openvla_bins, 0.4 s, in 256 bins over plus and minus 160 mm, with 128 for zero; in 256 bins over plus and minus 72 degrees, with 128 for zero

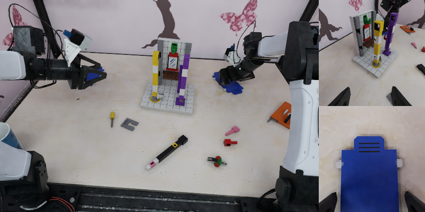R 307 -113 893, -19 29 94, 94 -22 26, 93. L -183 -108 616, 82 -8 57, 49 62 -61, 58. Camera 543, 3 -72 -69

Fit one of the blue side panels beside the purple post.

127 127 128 128 128 128 145 128 128 128 128 128 128 161
